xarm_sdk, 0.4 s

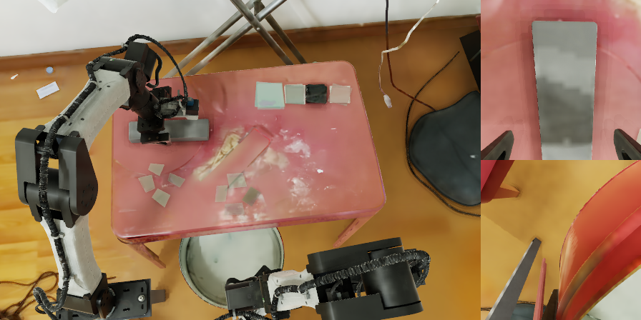R -16 -72 -95, 0 -2 -100, 74 68 -1, 4. L 404 141 38, -3 -26 -97, -100 9 1, 94. Camera 3 -9 856, 33 -3 -94, -11 -99 -1
right.set_servo_cartesian([-15.7, -71.6, -94.9, -179.2, 0.7, 132.5])
right.set_gripper_position(35)
left.set_servo_cartesian([403.8, 141.3, 38.3, 179.6, -14.9, -95.1])
left.set_gripper_position(850)

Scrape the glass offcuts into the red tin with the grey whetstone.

right.set_gripper_position(0)
left.set_servo_cartesian([401.2, 143.5, 24.4, 179.1, -14.6, -93.8])
